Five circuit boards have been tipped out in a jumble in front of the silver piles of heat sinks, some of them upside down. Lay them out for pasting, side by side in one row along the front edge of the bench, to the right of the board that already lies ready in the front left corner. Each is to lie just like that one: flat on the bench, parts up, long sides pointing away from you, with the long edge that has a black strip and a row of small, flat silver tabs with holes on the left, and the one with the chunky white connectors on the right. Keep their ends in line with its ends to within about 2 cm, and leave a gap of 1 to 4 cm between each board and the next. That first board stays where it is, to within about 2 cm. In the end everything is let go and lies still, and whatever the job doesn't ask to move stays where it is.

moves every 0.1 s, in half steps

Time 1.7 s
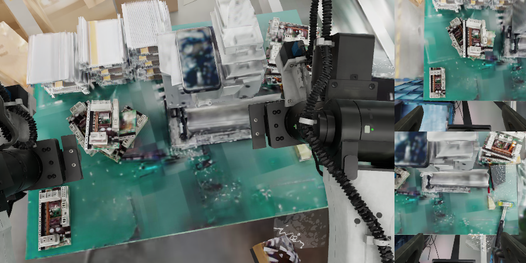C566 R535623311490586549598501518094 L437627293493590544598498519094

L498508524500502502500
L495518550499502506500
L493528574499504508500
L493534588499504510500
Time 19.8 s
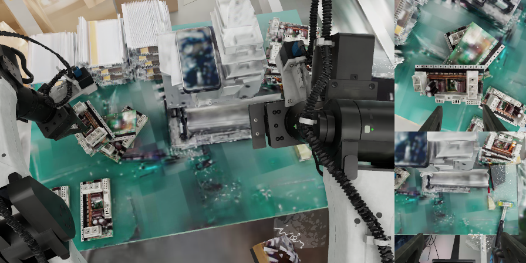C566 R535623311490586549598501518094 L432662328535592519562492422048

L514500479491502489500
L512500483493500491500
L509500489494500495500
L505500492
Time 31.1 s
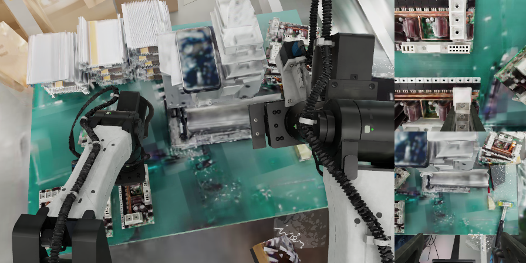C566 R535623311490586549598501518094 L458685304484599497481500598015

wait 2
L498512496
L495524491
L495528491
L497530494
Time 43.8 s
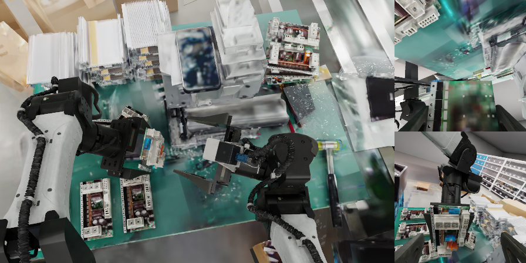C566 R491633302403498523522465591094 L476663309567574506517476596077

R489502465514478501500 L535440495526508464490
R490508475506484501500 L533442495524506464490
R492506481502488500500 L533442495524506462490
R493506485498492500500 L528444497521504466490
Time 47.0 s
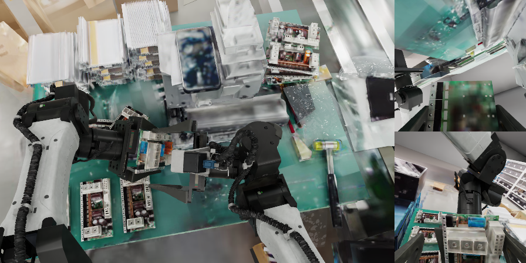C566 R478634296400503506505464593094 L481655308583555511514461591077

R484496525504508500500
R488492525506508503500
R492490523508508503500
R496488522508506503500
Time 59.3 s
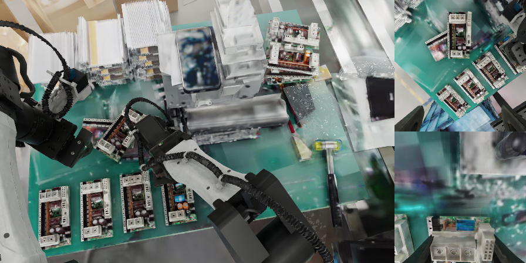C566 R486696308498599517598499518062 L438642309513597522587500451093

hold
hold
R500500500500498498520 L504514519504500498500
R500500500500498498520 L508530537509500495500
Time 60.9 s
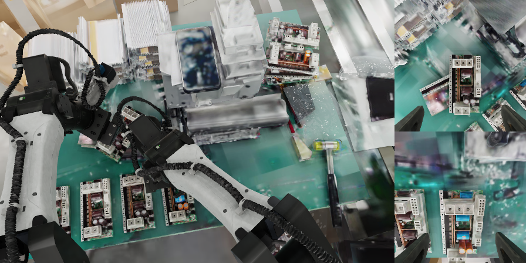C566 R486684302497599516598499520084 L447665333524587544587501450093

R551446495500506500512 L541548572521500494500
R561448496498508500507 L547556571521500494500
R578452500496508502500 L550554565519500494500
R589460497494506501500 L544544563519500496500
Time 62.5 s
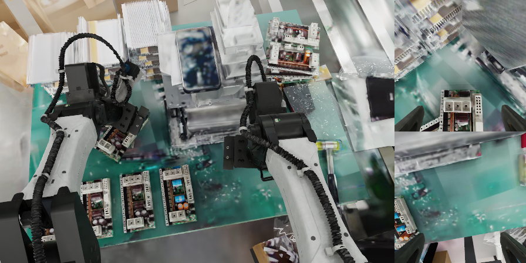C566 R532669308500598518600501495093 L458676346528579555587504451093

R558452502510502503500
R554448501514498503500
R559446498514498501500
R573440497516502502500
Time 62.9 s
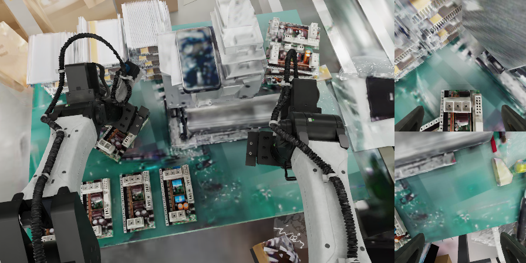C566 R544665309502598522599501489093 L458676346528579555587504451093

R554444499516500500500
R551444495516498500500
R555442491518498500500
R569436491520502498500
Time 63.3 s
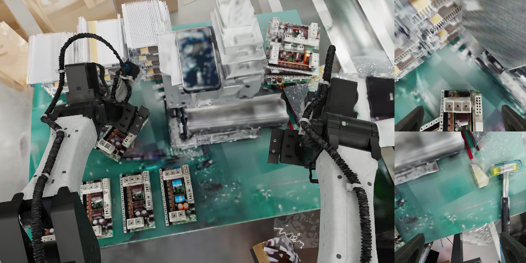C566 R554660308505596527599500483093 L458676346528579555587504451093

R553442493518500498500
R547442489518496498500
R552440485520496498500
R568434481522500496500
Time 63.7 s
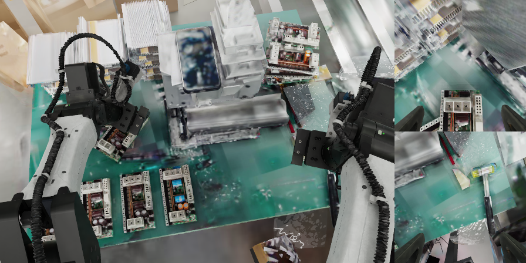C566 R565655306507595532597500477093 L458675346528579555587504451093

R546442486520498496500
R535444489520494496500
R529448487520494496500
R536446485520496496500
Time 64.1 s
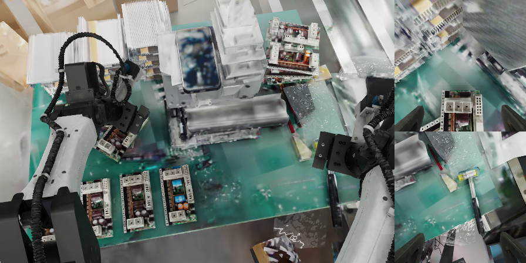C566 R573652303510593536596500474093 L458675346528579555587504451093

R533446487521496494500
R519450496517492496500
R512454497517492496500
R510456497517492496500
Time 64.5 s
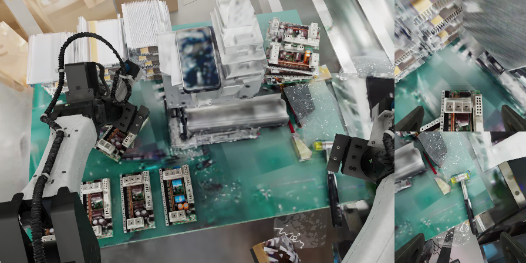C566 R578649301512591540596500472093 L458675346528579555587504451093

R513462493515494495500
R513460495515494495500
R510458497515494495500
R510456497515494495500
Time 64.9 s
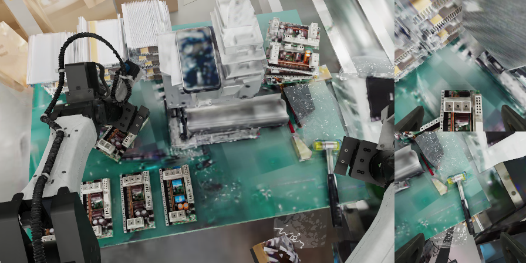C566 R581647300512590542596500471093 L458675346528579555587504451093

R508460497515494495500
R504464498513494495500
R498468500512494497500
R496468504510494497500
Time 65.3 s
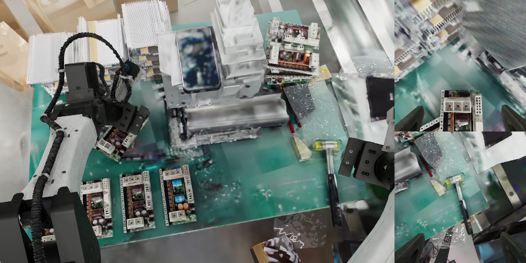C566 R582647299513589543596500471093 L458675346528579555587504451093

R496468502510494497500
R496468502511494495500
R496468502511494495500
R498472502508494497500
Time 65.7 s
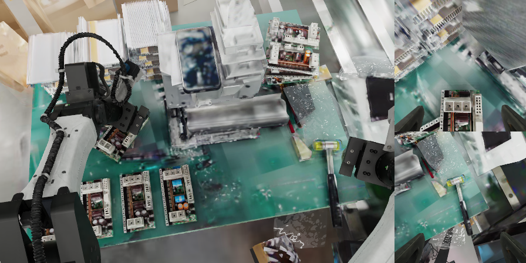C566 R582644299513588545596500472093 L458675346528579555587504451093

R498480502506496497500
R498492500
hold
R498504498
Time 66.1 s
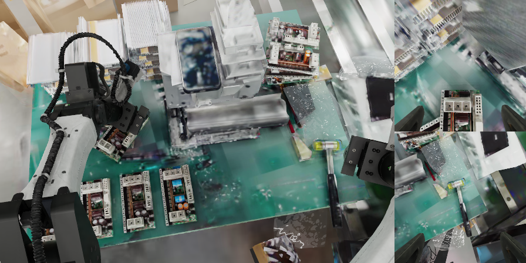C566 R582642300513587548597499474093 L458675346528579555587504451093

R500506500
R500506500
R500506500
R500506500
R500506500
R500506500
R500506500
R500506500
R500504500
hold
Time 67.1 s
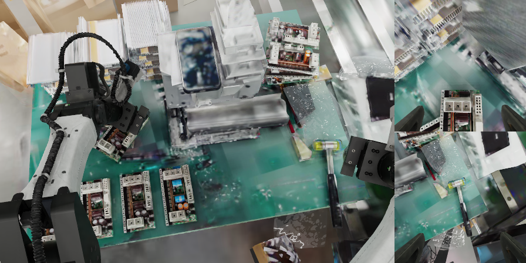C566 R582642299513587548597500474093 L458675346528579555587504451093

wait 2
L502518502498500502500
L502534502496500504500
L500550504
L500560504
L499560506
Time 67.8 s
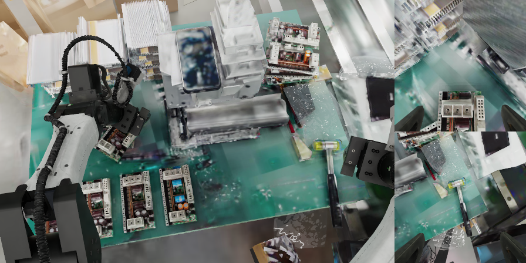C566 R582642299513587548597500474093 L458680347528580553587503450093

L500560502
L500556500
L500550498
L500540498
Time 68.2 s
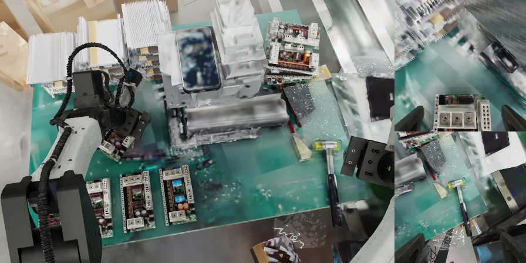C566 R582642299513587548597500474093 L458685347528580553587503450093

L500532498
L500526498
L500526496
L501526494
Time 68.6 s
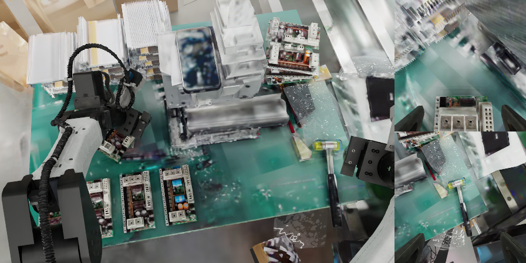C566 R582642299513587548597500474093 L458686348528579554587503450093

L501526492
L501522492498500504460
L498514496500500504460
L498504500502500502473
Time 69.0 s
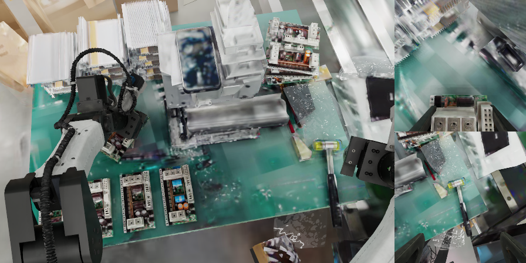C566 R582642299513587547597500474093 L458689346528580553587503450062

L498502502502500502486
L498502502502500502486
L498502502502500502486
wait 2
L498486500
L498470500
L498444500
L498420500
L499406472502492502490
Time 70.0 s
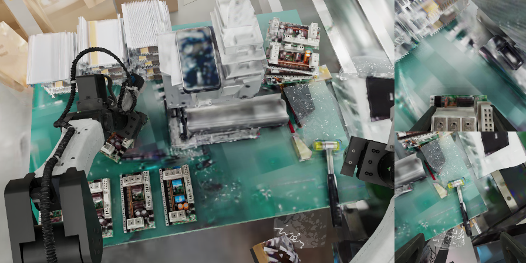C566 R582642299513587547597500474093 L458688346527582551587502451062

L501394450504486500490
L503400454506486499490
L516418441504480496490
L527444432503474494490
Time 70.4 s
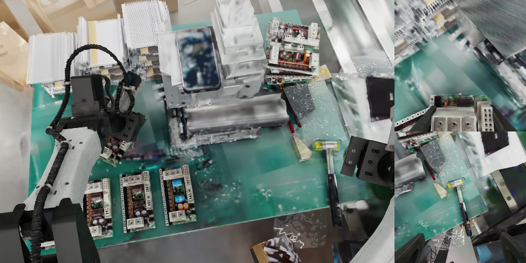C566 R582642299513587547597500474093 L459679338523581554590504456062

L532458421499472494490
L541452432505468494490
L543444448511464495490
L549450447511460495490
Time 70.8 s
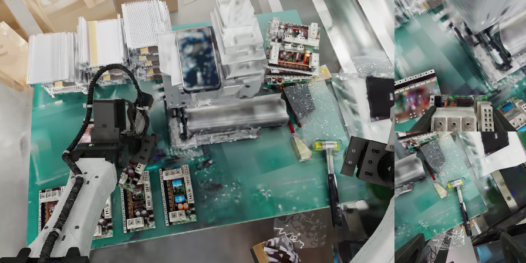C566 R582642299513587547597500474093 L468679325518584552594501466062

L531454469511466495490
L530458479513464495490
L538464480513462495490
L551470469511458495490
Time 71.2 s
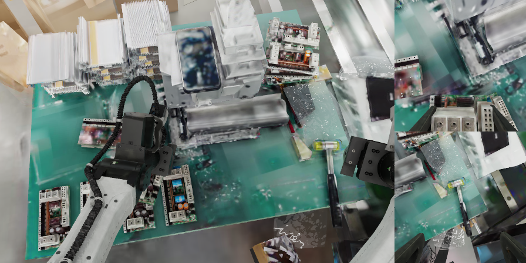C566 R582642299513587547597500474093 L477680318511584552597501477062

L542464480513466493490
L539464492515462493490
L543466496515458495490
L559472494512456497490
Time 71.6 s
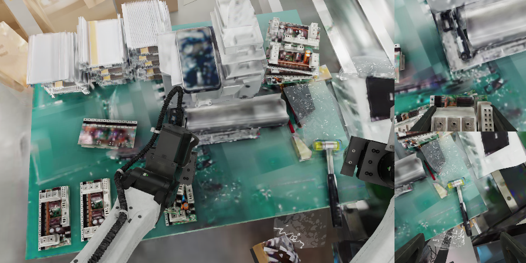C566 R582642299513587547597500474093 L488680313506584554599501488062

L547474497511464495490
L539480508508460497490
L545480516510458497490
L554478521510458499490
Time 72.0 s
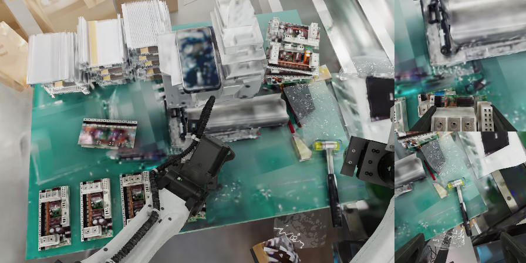C566 R582642299513587547597500474093 L499683311499584555600502500062

L541474516510468497490
L523480516508470499490
L512484517508472499490
L516490518508474501490
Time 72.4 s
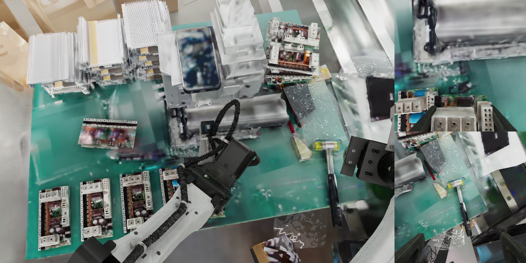C566 R582642299513587547596500474093 L505686312494583555600501509062

L519490516508478501490
L517484516508482501490
L508476517508484499490
L500476516508486499490
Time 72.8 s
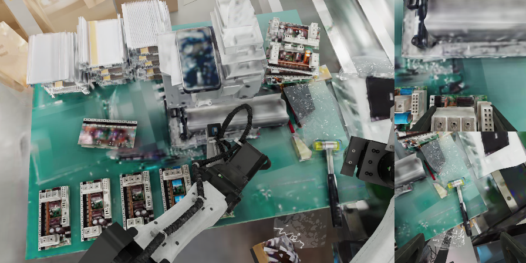C566 R582642299513587547596500474093 L509689312491583555599501514062

L496480516508488501490
L496484516508490501490
L497488514508492501490
L498486516508494501490
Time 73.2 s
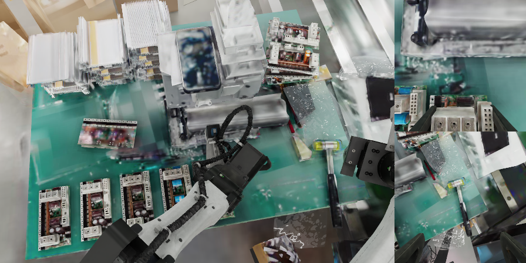C566 R582642299513587547596500474093 L508690312490583554599501516062

L498482516510494499490
L497482514508494501490
L495480512508494501490
L493482509506494501490
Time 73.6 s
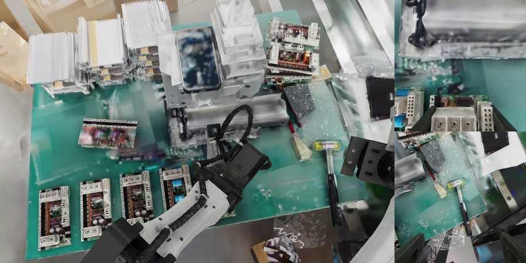C566 R582642299513587547596500474093 L509690313491583555599500516062

L493482509506494501490
L493482509506494503490
L495482510506494501490
L495484508506494501490
L499484506
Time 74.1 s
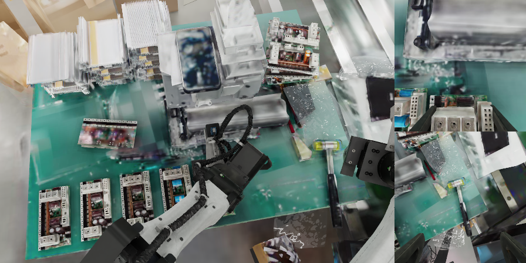C566 R582642299513587547596500474093 L508690313488582556598501518062

L502486504
L504488504
L504490502
L502492500
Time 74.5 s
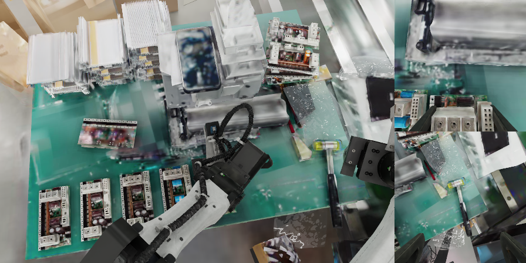C566 R582642299513587547596500474093 L508689314488581557598501520062

L500496498
L500496498
hold
L502496500
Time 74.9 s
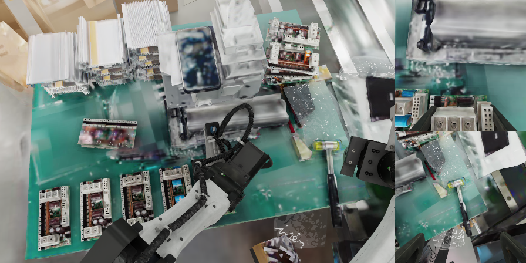C566 R582642299513587547596500474093 L508689314488581557598501519062

L502496500
L502496500
L502496500
L502496500
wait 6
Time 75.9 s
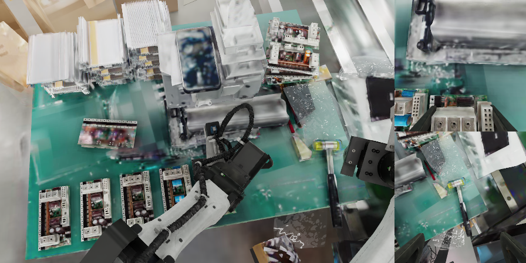C566 R582642299513587547596500474093 L508688314488581557598501519062

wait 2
L508512501
L514520499498502500490
L518526500
L514532503
L510540505
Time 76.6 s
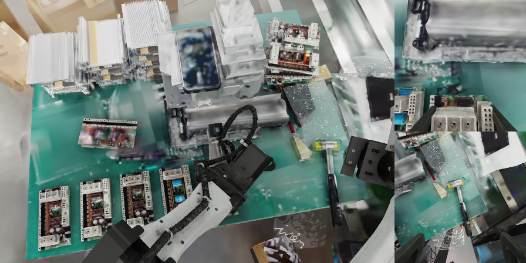C566 R582642299513587547596500474093 L510688313489581558598500518062

L506544505
L504550504
L502552502
L500552498
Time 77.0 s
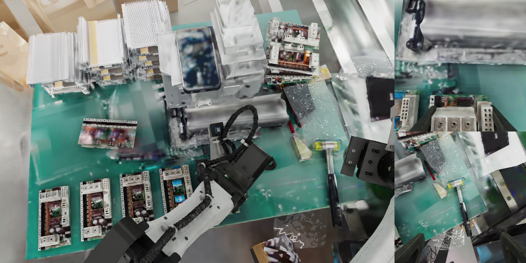C566 R582642299513587547596500474093 L511690314490580559598499518062

L496550496
L495548493
L493548491494500503490
L491548491494500503490
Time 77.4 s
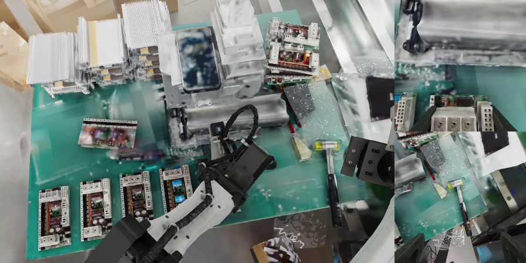C566 R582642299513587547596500474093 L512690315491580560598498518062

L491548489493500505490
L491550489491500505490
L491542489491500505490
L495524493
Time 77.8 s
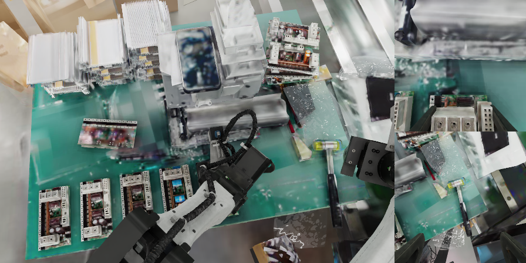C566 R582642299513587547596500474093 L510695314489581557598501518062

L498508498
hold
hold
hold
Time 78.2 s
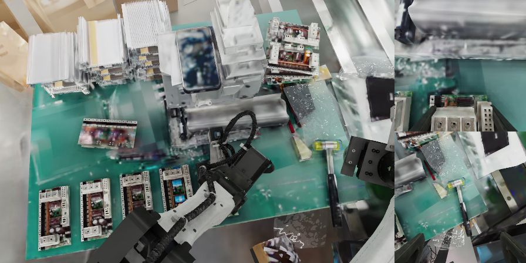C566 R582642299513587547596500474093 L511696314489581557598500518062

hold
hold
L498500498500500500521
L500500498500500500521
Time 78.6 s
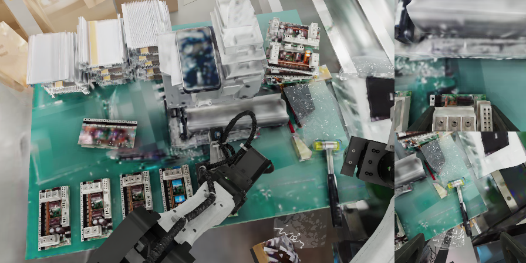C566 R582642299513587547596500474093 L511696314490581557598500518073

L500500500500500500516
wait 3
L499486492
L499472486
L500450478
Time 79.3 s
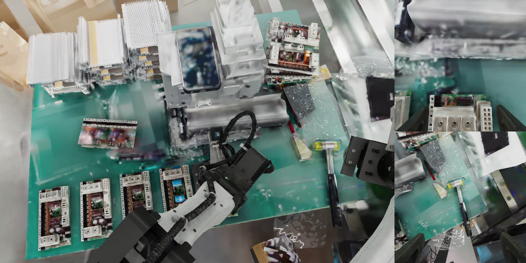C566 R582642299513587547596500474093 L511696313489582557598500518081

L503426470
L505406468
L507396471
L488404479502486498512
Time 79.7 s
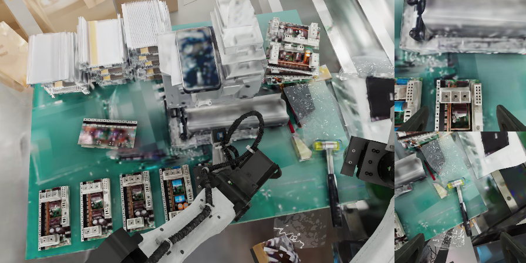C566 R582642299513587547596500474093 L512686309491582557598498518084

L466414483498474498512
L437430488496460496507
L418436492495452493500
L403442501495448493500
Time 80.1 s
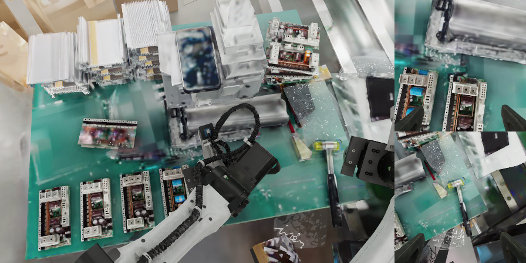C566 R582642299513587547596500474093 L506678308485584552594495534093

L399444506495448491500
L423452503497460494500
L425458503495464491500
L425460507495466491500
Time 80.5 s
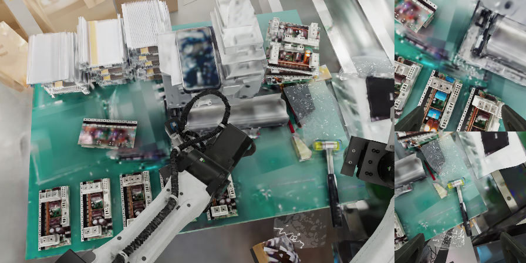C566 R582642299513587547596500474093 L492675310476586546583494555093

L429460509495468489500
L422460514495468489500
L424462515495470489500
L422464516495470489500
